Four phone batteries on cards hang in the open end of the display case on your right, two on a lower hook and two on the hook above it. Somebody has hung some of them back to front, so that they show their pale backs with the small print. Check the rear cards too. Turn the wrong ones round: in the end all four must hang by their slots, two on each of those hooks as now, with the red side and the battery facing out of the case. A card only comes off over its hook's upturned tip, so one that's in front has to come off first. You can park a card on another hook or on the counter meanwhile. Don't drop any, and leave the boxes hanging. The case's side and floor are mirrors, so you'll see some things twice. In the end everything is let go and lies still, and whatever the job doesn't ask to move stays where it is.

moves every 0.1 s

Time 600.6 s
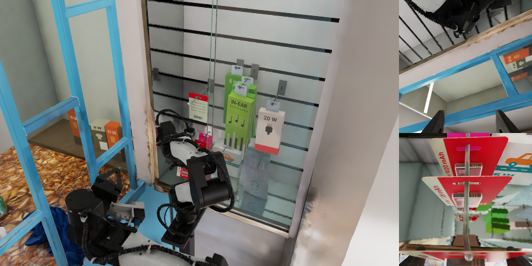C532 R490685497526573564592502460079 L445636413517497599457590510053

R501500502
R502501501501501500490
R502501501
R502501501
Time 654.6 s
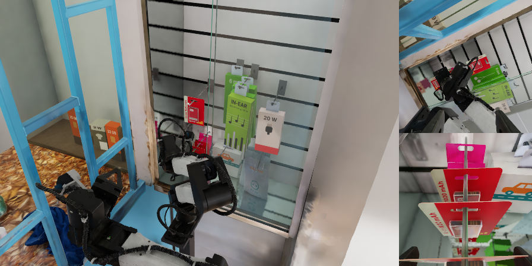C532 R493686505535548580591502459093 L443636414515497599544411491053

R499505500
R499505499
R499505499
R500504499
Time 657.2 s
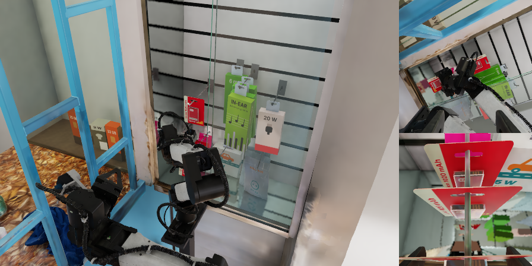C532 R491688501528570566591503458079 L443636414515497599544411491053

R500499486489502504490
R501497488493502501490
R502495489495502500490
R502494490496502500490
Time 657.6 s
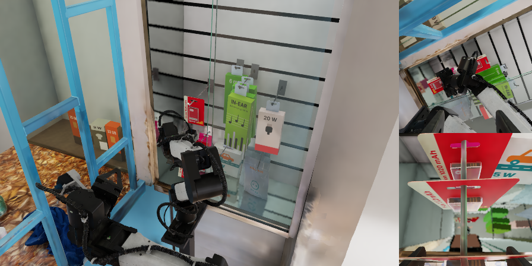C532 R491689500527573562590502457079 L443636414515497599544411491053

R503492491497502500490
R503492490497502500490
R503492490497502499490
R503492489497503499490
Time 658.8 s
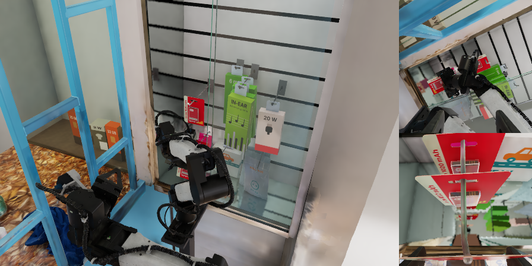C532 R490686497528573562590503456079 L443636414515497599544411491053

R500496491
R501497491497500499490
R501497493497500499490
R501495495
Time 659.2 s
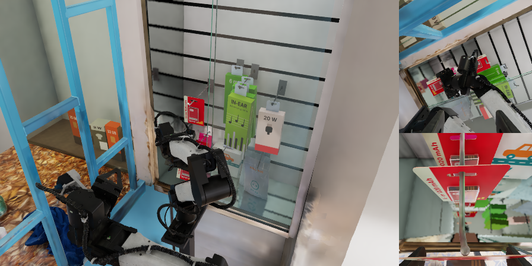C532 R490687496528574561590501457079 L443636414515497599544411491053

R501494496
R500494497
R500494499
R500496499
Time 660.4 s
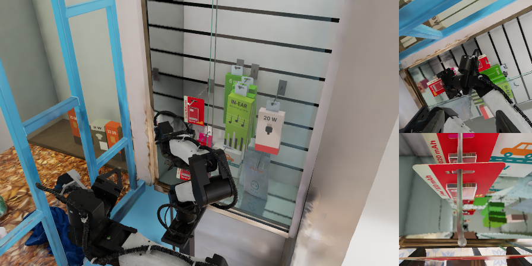C532 R490686495528575559590501457079 L443636414515497599544411491053

R501486492499502497490
R497475492498502495490
R496469493498502494490
R493460495497501492490
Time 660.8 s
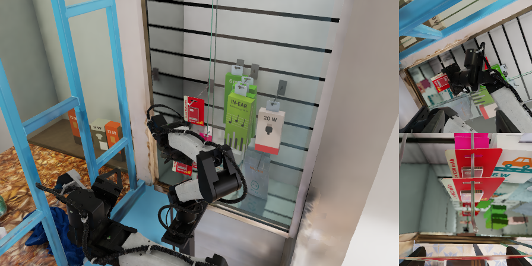C532 R486677494526574562591502459079 L443636414515497599544411491053

R491456496495500490490
R491450497494499490490
R492447496493498490490
R502447490492498491490
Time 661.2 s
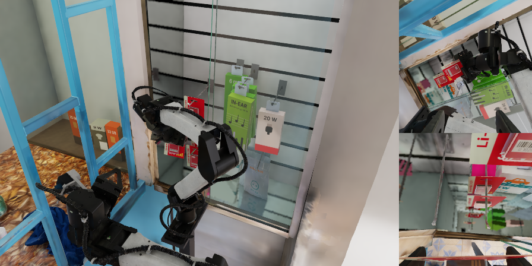C532 R478656496525574563593499464079 L443636414515497599544411491053

R509448485491497492490
R520454482492499495490
R526458481493501498490
R527469485494503499490
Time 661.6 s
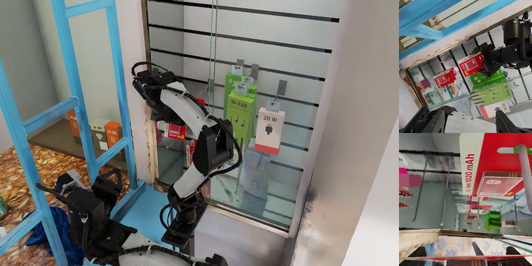C532 R480638495524573564593501463079 L443636414515497599544411491053

R525477489495503500490
R516489496495501500490
R508494502496499500490
R505501505496499499490
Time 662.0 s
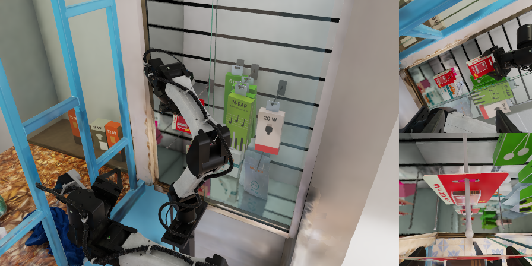C532 R489629493527573562590503457079 L443636414515497599544411491053

R505504506497500499490
R502504505
R498504505
R495504506498497501490
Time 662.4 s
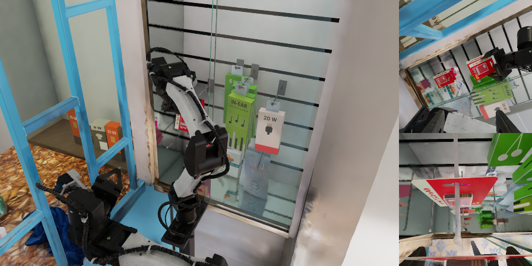C532 R491629493529574561589501455079 L443636414515497599544411491053

R495504506
R495504506
R495503506
R496503505
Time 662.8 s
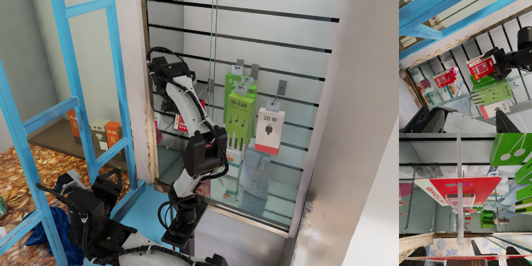C532 R490629494528574561590502457079 L443636414515497599544411491053

R498502503
R499503502
R499503501
R500503500
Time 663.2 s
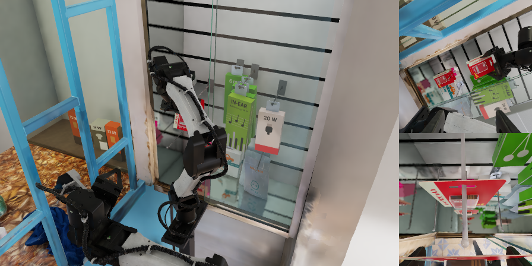C532 R490629494526574562590503457079 L443636414515497599544411491053

R500503500
R500503500
R500503500
R500502500
hold
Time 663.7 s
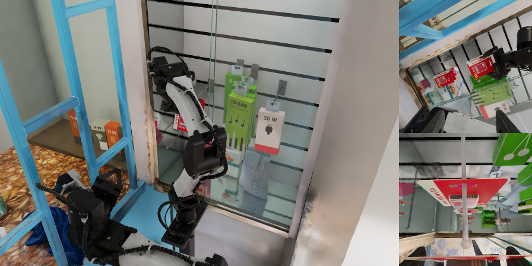C532 R490630494527575561590502457079 L443636414515497599544411491053

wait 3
R500500502
R499500504501499499490
R500500505
R501500504
R502499503
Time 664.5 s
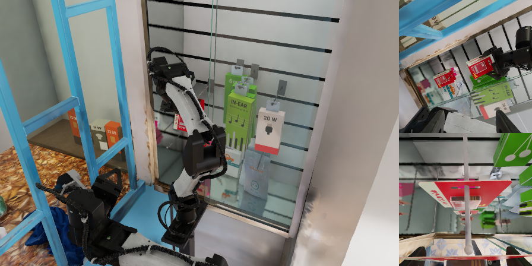C532 R490630495527575561591502458079 L443636414515497599544411491053

R502499501501500500490
hold
R501499501
hold
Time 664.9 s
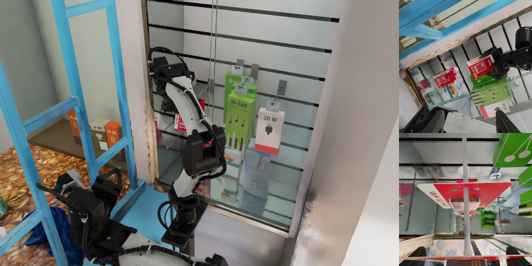C532 R490631496527574561590501457079 L443636414515497599544411491053

hold
R499499502
R499499502
R499499503
R500499503
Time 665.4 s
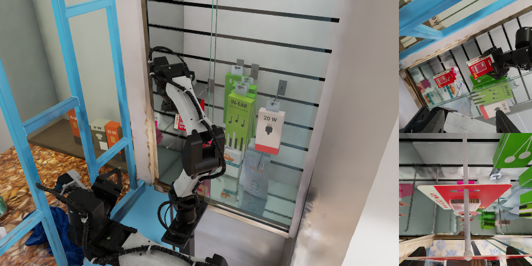C532 R490630496527574561591502458079 L443636414515497599544411491053

R500498504
R501499504
R501500503
R502501501500501500490
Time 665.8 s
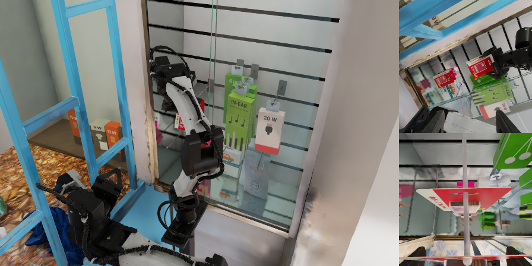C532 R490631497527574561590502457079 L443636414515497599544411491053

R502500501
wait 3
R500500503501500500490
R499501505501499501490
R499502506
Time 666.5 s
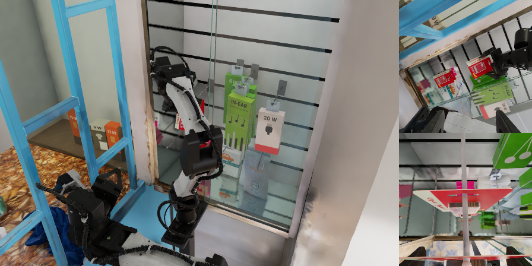C532 R491631497528575561590502457079 L443636414515497599544411491053

R500503506
R501501508503499499490
R502499509505500498490
R502497512509500497490
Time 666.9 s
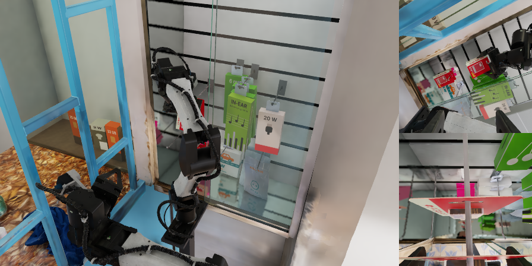C532 R491633499528574561590501457079 L443636414515497599544411491053

R504495514512501495490
R506494514515501493490
R508493514516501491490
R508493514517500491490
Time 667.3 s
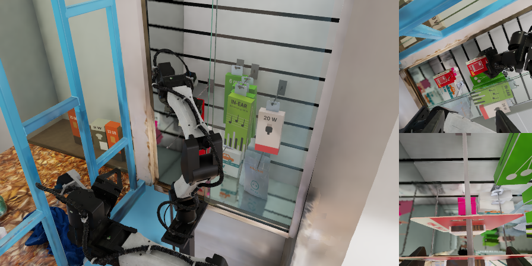C532 R493633504532563571590503456079 L443636414515497599544411491053

R507493514517500491490
R505498510513500493490
R504501506509500495490
R502501503505500497490
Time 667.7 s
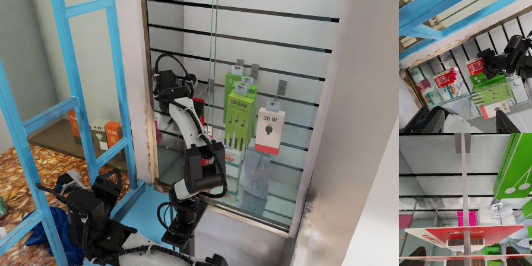C532 R495633506535552578590503457079 L443636414515497599544411491053

R501502501
hold
R502500498
R502501498
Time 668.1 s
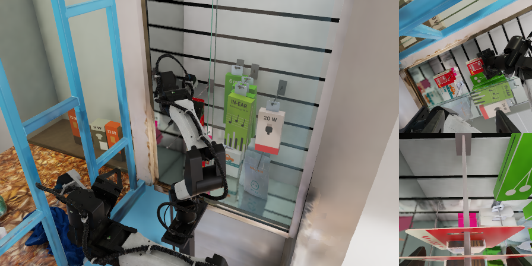C532 R495632507535550579590504457079 L443636414515497599544411491053

R501501498
hold
R501502499
R501502498
R500502498
R500502499
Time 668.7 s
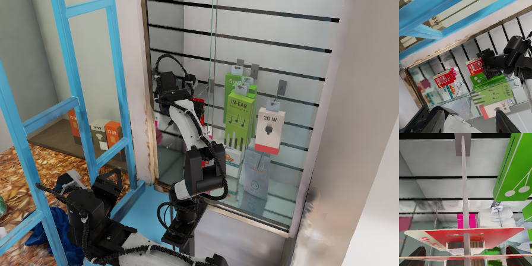C532 R495632507536550579590503457079 L443636414515497599544411491053

R500502499
R500502499
R501503498
R502504498
R501504498499500499516
R501504498498500499516
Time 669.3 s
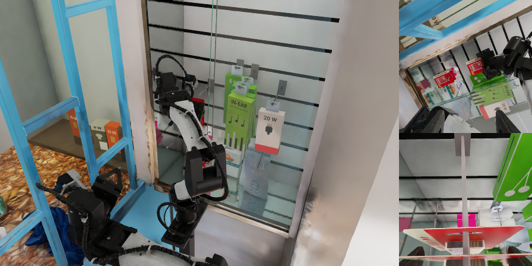C532 R495633507536550579590502457088 L443636414515497599544411491053

R501503499498500499512
R501498500
R500496500
R500496500
R501498496500499500500
R501499491499498500500
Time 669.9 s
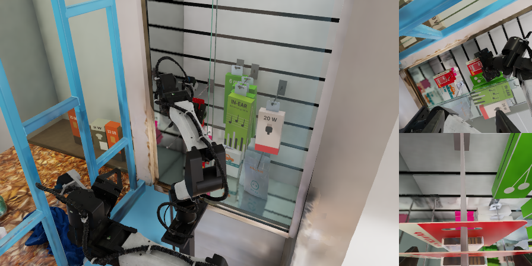C532 R495635506537551578590500457093 L443636414515497599544411491053

R500499488
R499499486
R498499483
R499498481500500500500
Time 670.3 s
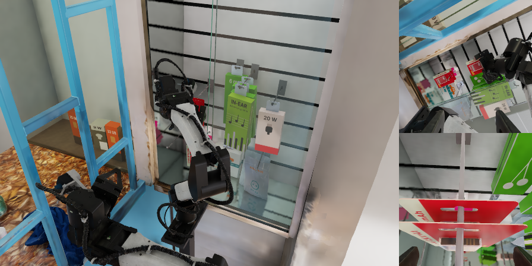C532 R494635502534552578592499461093 L443636414515497599544411491053

R497492477502499499500
R494486474503497499500
R486480477505493501500
R483476481506491503500
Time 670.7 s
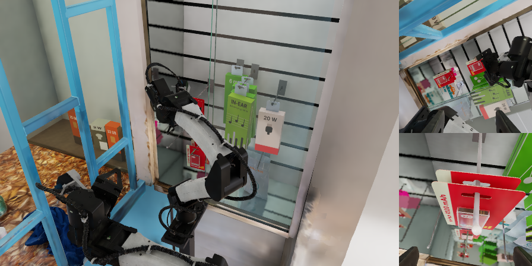C532 R487632495524550583596499473093 L443636414515497599544411491053

R492484488504496502500
R502490493502502501500
R508494497501505501500
R506494499502504501500
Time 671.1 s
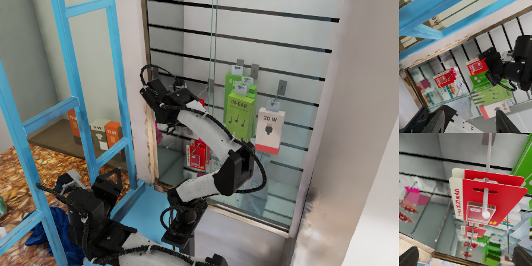C532 R485631492520550584597500477093 L443636414515497599544411491053

R504493500502503501500
R504493500502503501500
R503494500502503501500
R502496500
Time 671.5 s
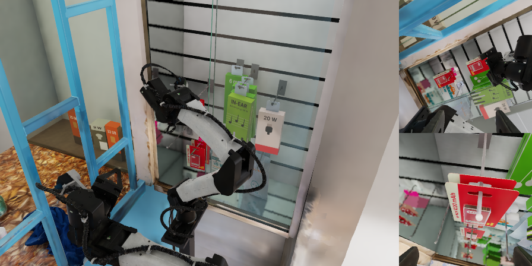C532 R486629492522548585597501475093 L443636414515497599544411491053

hold
hold
hold
hold
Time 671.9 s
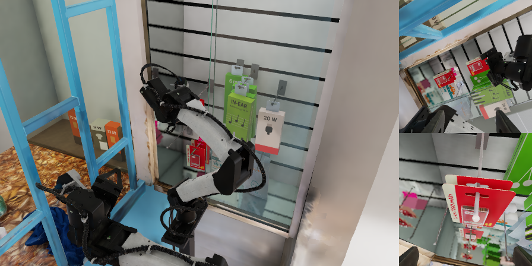C532 R487629492523548585596501473093 L443636414515497599544411491053

hold
hold
hold
hold
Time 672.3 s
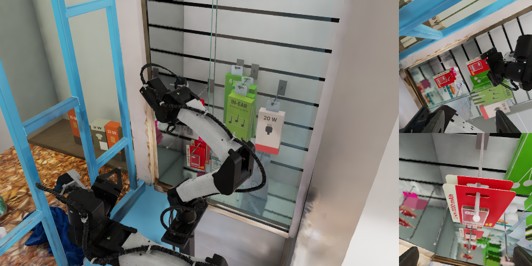C532 R487629492523548585596501474093 L443636414515497599544411491053

hold
hold
hold
hold
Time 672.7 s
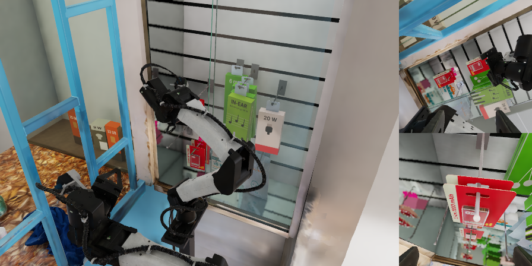C532 R487629492523548585596501474093 L443636414515497599544411491053

hold
hold
hold
hold
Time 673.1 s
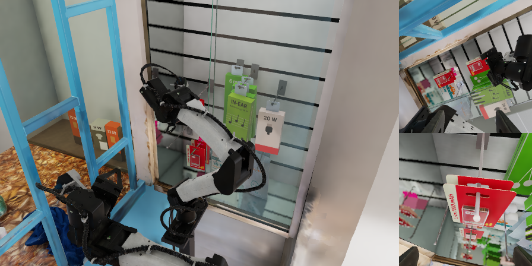C532 R487629492522548585596501474093 L443636414515497599544411491053

done
